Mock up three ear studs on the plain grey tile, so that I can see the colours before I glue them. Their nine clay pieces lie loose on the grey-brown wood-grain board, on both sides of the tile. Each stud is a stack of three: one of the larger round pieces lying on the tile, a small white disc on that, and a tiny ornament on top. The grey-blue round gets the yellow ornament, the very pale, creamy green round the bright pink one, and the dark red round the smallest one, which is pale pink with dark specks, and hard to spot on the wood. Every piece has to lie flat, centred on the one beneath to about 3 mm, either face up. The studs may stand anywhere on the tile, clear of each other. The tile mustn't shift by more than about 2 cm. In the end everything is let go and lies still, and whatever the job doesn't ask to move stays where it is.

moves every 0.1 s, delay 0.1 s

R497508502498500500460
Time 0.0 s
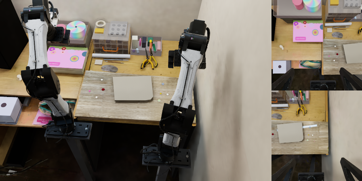C553 R553689425503588547600499495095 L416689461503590544600500494095

R494517503496500500460
R488534507493500501460
R484546511491501501475
R481558515490502501485
R480565519489503500500
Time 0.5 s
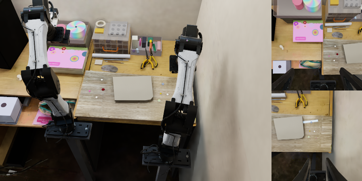C553 R548701425501593536600500497033 L416689461503590544600500494095

R481569521488503500500
R481570523489504500500
R482570522489504500500
R482570521490504500500
R485568518490503500500
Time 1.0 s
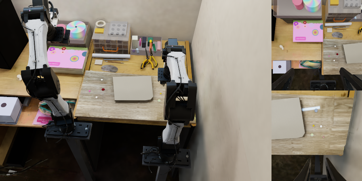C553 R539731430500599514600500496031 L416689461503590544600500494095

R487567516490503500500
R490555512492503500500
R493546510494502500500
R495530506496501500500
R497521503
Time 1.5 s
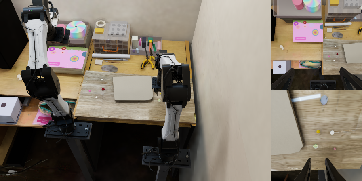C553 R535755434500600500600500494031 L416689461503590544600500494095

R497512500
R497507498
R498505497
R498505496497500500500
R498505495497500500500
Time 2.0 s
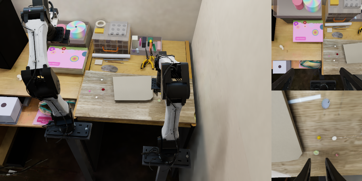C553 R535758436500600501600500493031 L416689461503590544600500494095

R498505494496500500500
R498504495497500500500
R498502496
R499501498
hold
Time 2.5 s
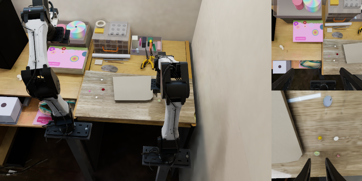C553 R534759435500600500600500493031 L416689461503590544600500494095

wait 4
R499509497
R498518497
R498519497
R497515501
R498507506503500501500
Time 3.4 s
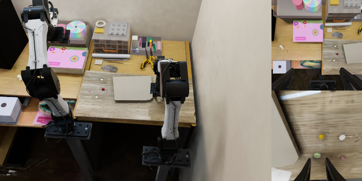C553 R534764432501600495600499493031 L416689461503590544600500494095

R499504508504500501500
R499504508503500501500
R500504506
R500503505
R500503504
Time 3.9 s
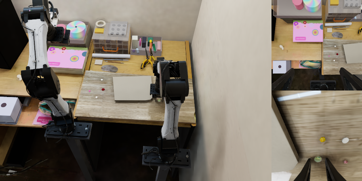C553 R534765432501600497600499493031 L416689461503590544600500494095

R500503504
R500503503
R500503503
R500503503
R500503503
R500503503
R500502503
R500502503
R500503503
R500502503
R500503503
R500503503501500500476
R500502503501500500476
R502502502501500499489
R502502502
R502502501501500499495
